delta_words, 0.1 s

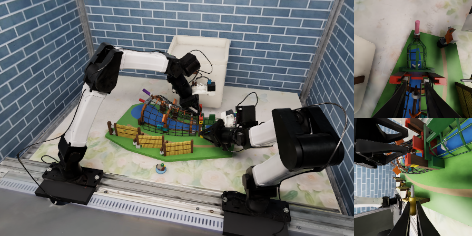R 100 605 677, -73 43 53, 50 87 -1, 11. L 83 592 812, 50 87 -2, -4 0 -100, 37. Camera 704, 0 62 79, 100 0 0

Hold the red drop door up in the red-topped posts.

R right 0 close 11 L right 4 down 8 near 1 cw 1 open 1
